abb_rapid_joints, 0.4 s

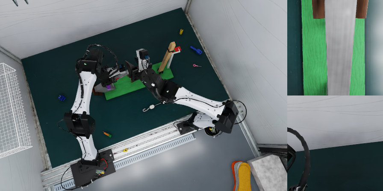R joints 42 78 65 -2 25 27, 369 -59 313, 93 28 -24, 20 -92 -33, 50. L joints -25 125 119 -77 23 64, 381 53 138, -5 -40 -91, -100 3 5, 28. Camera 9 12 1093, 23 -8 -97, -34 -94 0
T_ROB_R: MoveAbsJ [42.4,78.5,64.8,-2.0,24.8,26.7], vmax, fine, tool0;
T_ROB_R: g_MoveTo 49.8;
T_ROB_L: MoveAbsJ [-25.4,125.3,119.2,-76.6,22.7,64.4], vmax, fine, tool0;
T_ROB_L: g_MoveTo 27.8;

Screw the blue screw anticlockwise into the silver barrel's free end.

T_ROB_R: MoveAbsJ [34.6,83.2,76.6,-12.3,21.3,17.5], vmax, fine, tool0;
T_ROB_R: g_MoveTo 49.2;
T_ROB_L: MoveAbsJ [-24.4,130.2,126.4,-83.9,25.9,67.2], vmax, fine, tool0;
T_ROB_L: g_MoveTo 0.0;
